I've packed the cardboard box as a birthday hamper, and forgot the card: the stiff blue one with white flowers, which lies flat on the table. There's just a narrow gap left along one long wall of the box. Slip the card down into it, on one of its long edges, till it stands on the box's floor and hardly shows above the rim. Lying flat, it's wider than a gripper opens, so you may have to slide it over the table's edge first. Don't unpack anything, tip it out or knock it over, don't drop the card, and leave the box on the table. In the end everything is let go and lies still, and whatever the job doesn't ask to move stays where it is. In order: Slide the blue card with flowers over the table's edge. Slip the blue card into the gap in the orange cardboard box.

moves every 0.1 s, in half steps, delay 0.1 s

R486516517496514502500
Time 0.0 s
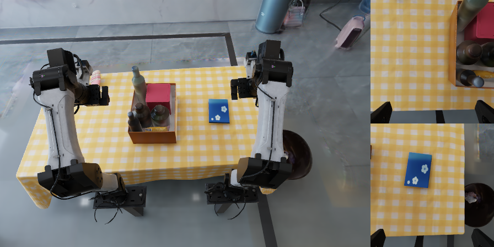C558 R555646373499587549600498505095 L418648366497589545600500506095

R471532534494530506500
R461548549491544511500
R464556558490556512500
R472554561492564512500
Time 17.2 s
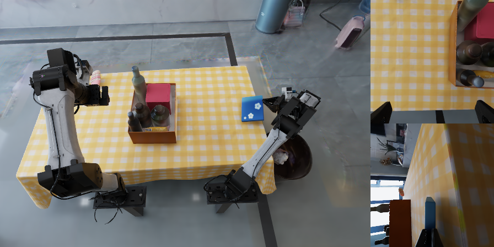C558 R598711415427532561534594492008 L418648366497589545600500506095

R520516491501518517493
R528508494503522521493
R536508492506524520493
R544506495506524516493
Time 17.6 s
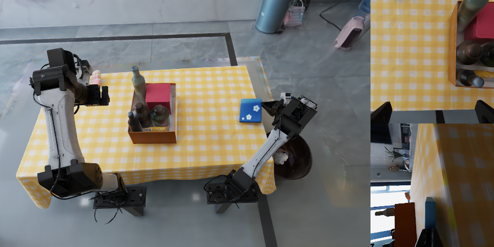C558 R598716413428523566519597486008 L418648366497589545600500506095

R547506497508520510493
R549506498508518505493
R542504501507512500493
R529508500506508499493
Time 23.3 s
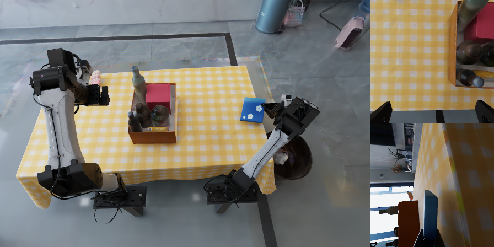C558 R593707408429527565527596490010 L418648366497589545600500506095

R421394501509494439491
R417418496505496441491
R416436493502500446491
R416442490501502448491
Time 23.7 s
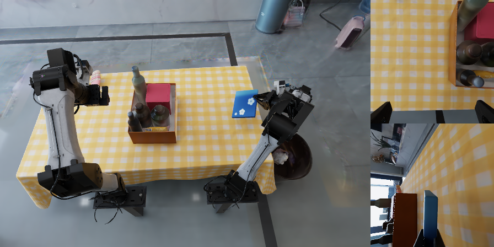C558 R576690405434542562550586496010 L418648366497589545600500506095

R417440491502504449491
R427444495505506453491
R437452497504508457491
R450460500504510462491
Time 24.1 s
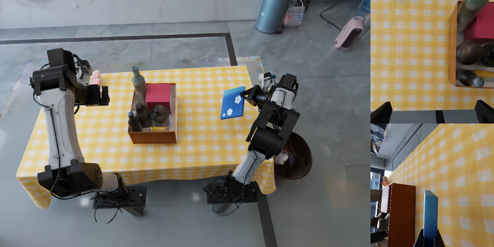C558 R559680401441554561567575499010 L418648366497589545600500506095

R451466499502510463491
R449466498504510464491
R449462498506508466491
R447460497507510467491
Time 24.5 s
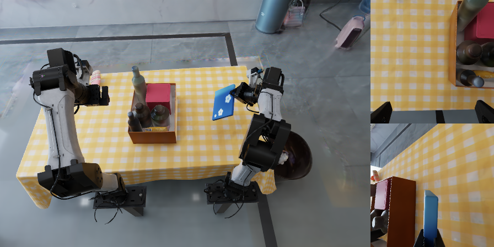C558 R547675398448562559576565500010 L418648366497589545600500506095

R447462497507510467491
R447464494506512466491
R447464494506512466491
R448464495507514467491
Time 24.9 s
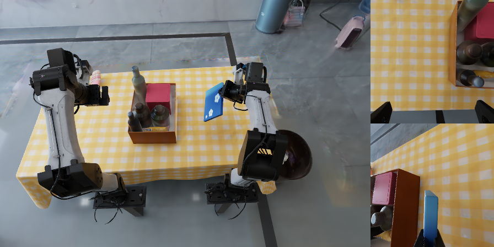C558 R533671395455568557584554503010 L418648366497589545600500506095

R452456500509514468491
R452446504515516467491
R451440509517516466491
R451440506519516467491
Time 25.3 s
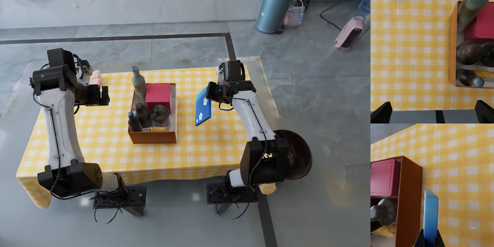C558 R520669391464575555591541505010 L418648366497589545600500506095

R451442506518516469491
R450446508518516469491
R448454509516518468491
R447466511515518467491
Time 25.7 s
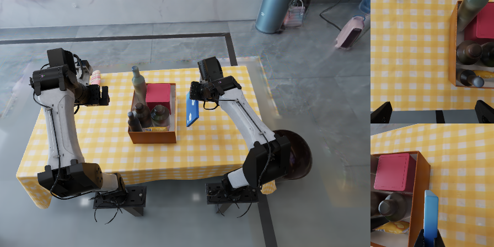C558 R506663387472578556596528509010 L418648366497589545600500506095

R450472510515518469491
R461470513516518472491
R473468516517518478491
R481468518517518485491
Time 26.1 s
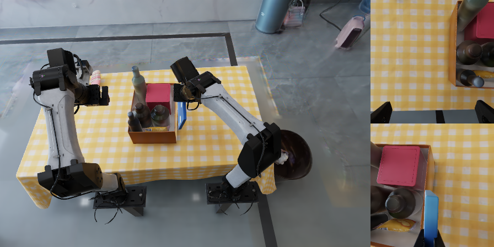C558 R495662384483581555598514510010 L418648366497589545600500506095

R484472518518518490491
R484476518518516495491
R484476521518514498491
R485474523517514499491
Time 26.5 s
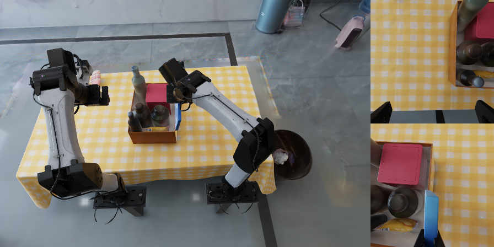C558 R492663383487582556599510508010 L418648366497589545600500506095

R486470525519514500491
R484470525519512500491
R483470522519512500491
R485472523519510500491
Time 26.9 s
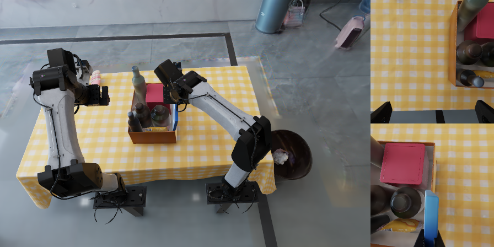C558 R489663383488582556599510507010 L418648366497589545600500506095

R491472525518510502491
R497472527516510501491
R499472528516510501491
R499470528519510500491
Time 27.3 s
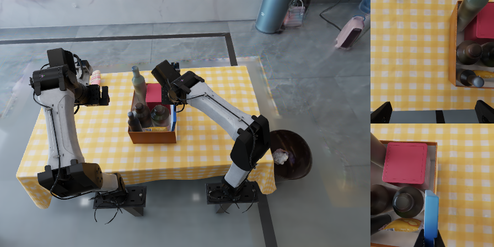C558 R488663382488582556599510507010 L418648366497589545600500506095

R500472526519510500491
R499474523516510501491
R497478519513506502491
R497484515509504501491
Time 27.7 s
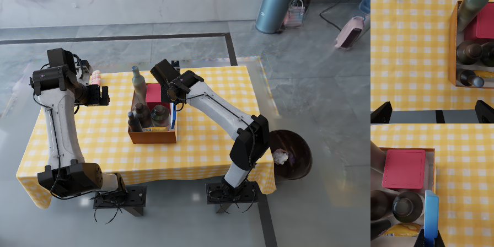C558 R488660385490579561599509504010 L418648366497589545600500506095

R499494509
hold
hold
hold
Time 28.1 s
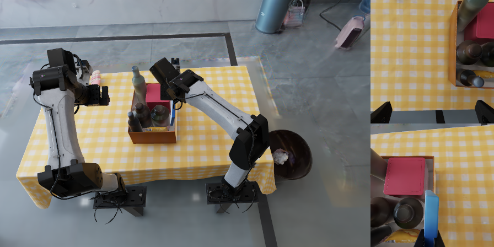C558 R488659386491577563600509503010 L418648366497589545600500506095

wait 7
R494506498499498497491
R489510502499494494491
R487528506494496491491
R491544511490498489491
R494552513489500488491
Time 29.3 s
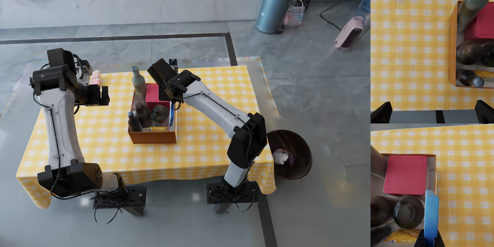C558 R486663387492579561600507504010 L418648366497589545600500506095

R497552512489500488491
R498550511489502491491
R500548512491502492491
R498556513489502491491
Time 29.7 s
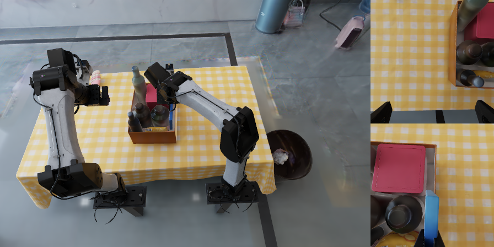C558 R485671388497583556600501504010 L418648366497589545600500506095

R497566515488502490491
R497580515484502487491
R498582513484504487491
R502560511488504492491
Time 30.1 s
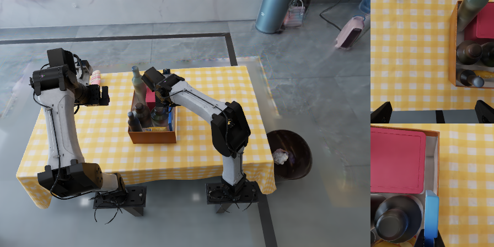C558 R483683390503586550600494504010 L418648366497589545600500506095

R503548507490504493491
R504538505491504496491
R504540505491502496491
R504540505491502496491
